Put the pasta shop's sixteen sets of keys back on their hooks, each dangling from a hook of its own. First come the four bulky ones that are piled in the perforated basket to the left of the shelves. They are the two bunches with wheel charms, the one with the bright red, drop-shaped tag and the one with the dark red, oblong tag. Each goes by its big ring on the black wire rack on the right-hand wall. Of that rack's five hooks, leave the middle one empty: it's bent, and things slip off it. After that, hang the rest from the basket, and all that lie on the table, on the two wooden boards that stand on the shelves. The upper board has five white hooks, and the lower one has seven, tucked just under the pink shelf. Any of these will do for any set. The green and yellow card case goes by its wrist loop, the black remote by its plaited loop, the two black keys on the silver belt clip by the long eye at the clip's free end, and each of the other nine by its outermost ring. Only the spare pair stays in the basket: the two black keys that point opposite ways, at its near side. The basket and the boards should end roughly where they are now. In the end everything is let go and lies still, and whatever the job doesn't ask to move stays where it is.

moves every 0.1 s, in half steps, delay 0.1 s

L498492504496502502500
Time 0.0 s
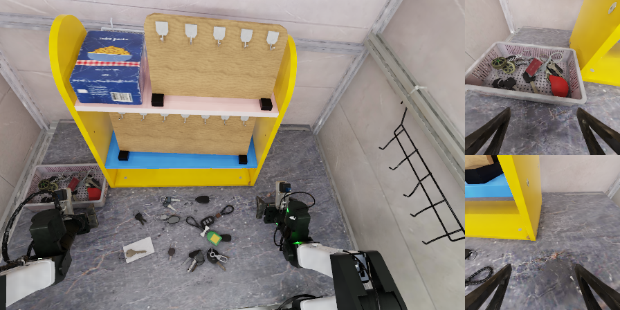C553 R558696351481546587598506518094 L401699332479553582597499526093

L495486508492506501500
L493466515484512505500
L490444525481518508500
L485436537469526511500
L485448539455532512500
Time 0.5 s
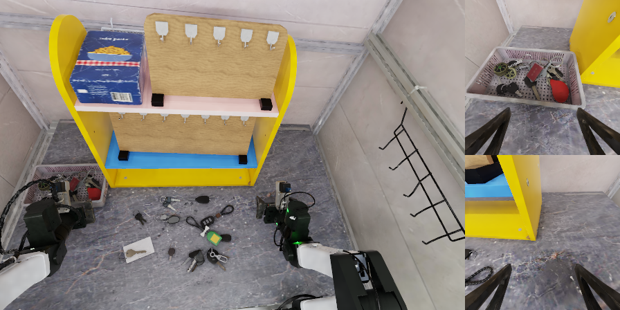C553 R558696351481546587598506518094 L399691336481559579598504521093

L485472539443540509493
L487498533435546506493
L488524525428552500483
L490532519428558496486
L493536515433562490481
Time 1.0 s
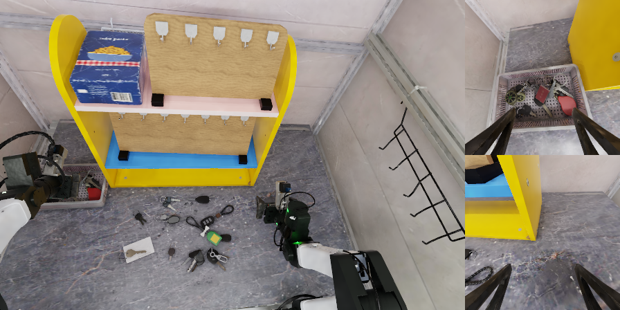C553 R558696351481546587598506518094 L391684351492579560599513496074

L495540508435564484487
L503544494442564477483
L508544483446562473489
L515540465452554470488
L519532462461548468493
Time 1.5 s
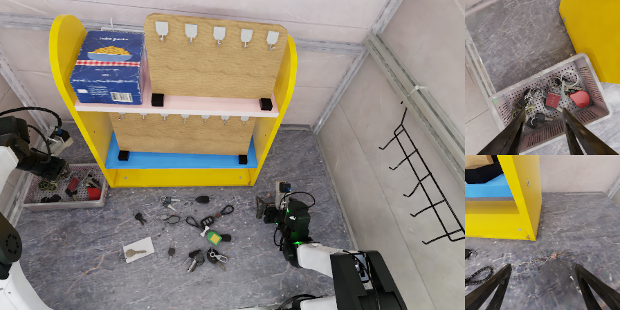C553 R558696351481546587598506518094 L384690359513594533593500462048

L528522456468538471493
L528514458476530474500
L529508462482520478500
L527502472487512483500
L522502480491508485500
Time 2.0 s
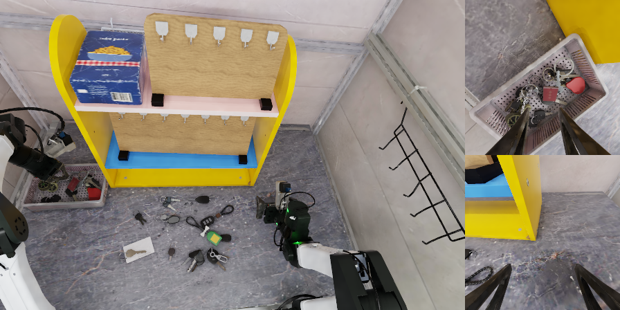C553 R558696351481546587598506518094 L384693356525595519586487450042

L519502484493506487500
L517500487495504488500
L515502489495504488500
L513502491497504490500
L509502493497502494500
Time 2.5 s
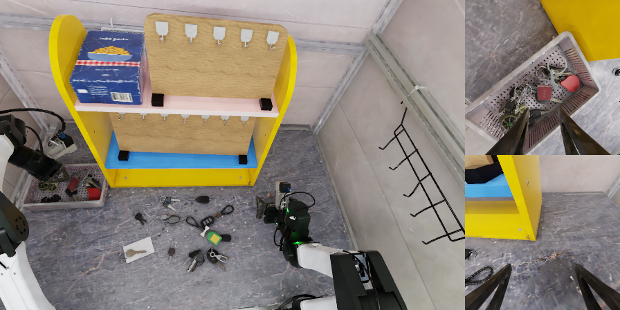C553 R558696351481546587598506518094 L386693355529594517584484448042

L505500494
hold
hold
hold
hold
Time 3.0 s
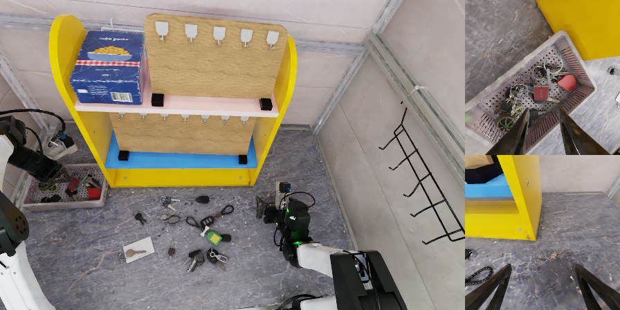C553 R558696351481546587598506518094 L387693354531594515583481448042

L488504501501508510500
L478506500500514518500
L458510498497530534512
L438512495494540550512
L425512489489550559515
L419510481484554563508
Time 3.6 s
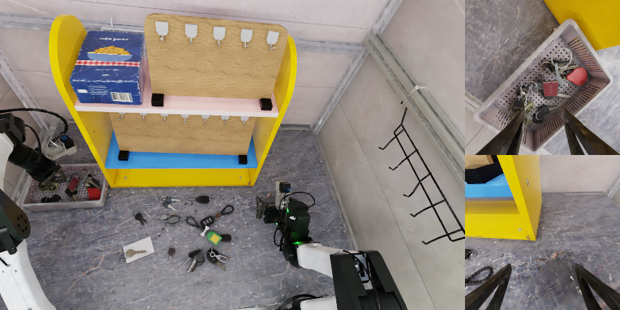C553 R558696351481546587598506518094 L380694355518598512576494435057

L425504483483552559510
L433500484481548555506
L449496490482538545505
L463496491485530535500
L476496494488520525500
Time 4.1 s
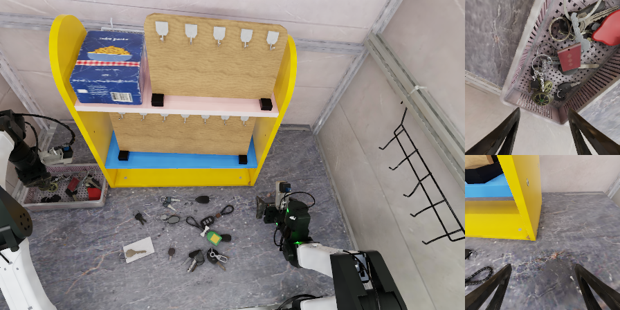C553 R558696351481546587598506518094 L370694353495600504557506418067

L485496493490512517500
L490498497495506514500
L494498497495504510500
L496498498495502510500
L496498498495502510500
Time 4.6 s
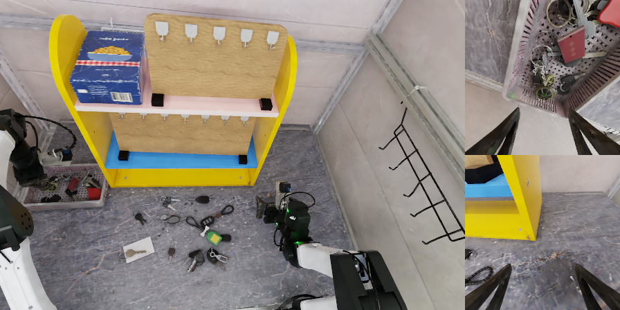C553 R558696351481546587598506518094 L368694352490599502552507415068

L498500500497502508500
hold
hold
hold
hold
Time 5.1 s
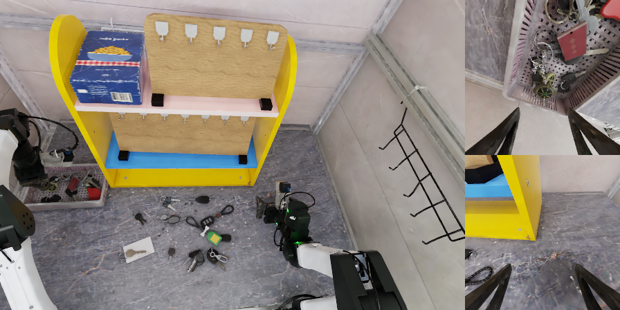C553 R558696351481546587598506518094 L367694352486599500550507414068

hold
hold
hold
hold
L500496502
